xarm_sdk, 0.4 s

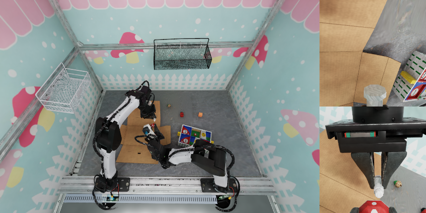R 297 73 149, 99 14 -8, 17 -90 41, 29. L 373 72 133, -1 -43 -90, 15 -89 43, 13. Camera -89 23 881, 59 1 -80, 1 -100 -1
right.set_servo_cartesian([296.9, 73.4, 149.3, 101.4, -65.3, 87.9])
right.set_gripper_position(263)
left.set_servo_cartesian([373.3, 72.4, 133.4, 154.6, 4.2, 7.5])
left.set_gripper_position(117)

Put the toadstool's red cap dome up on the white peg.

right.set_servo_cartesian([292.8, 65.5, 150.9, 102.2, -63.8, 86.7])
right.set_gripper_position(213)
left.set_servo_cartesian([370.0, 72.9, 134.5, 154.7, 4.3, 7.5])
left.set_gripper_position(54)
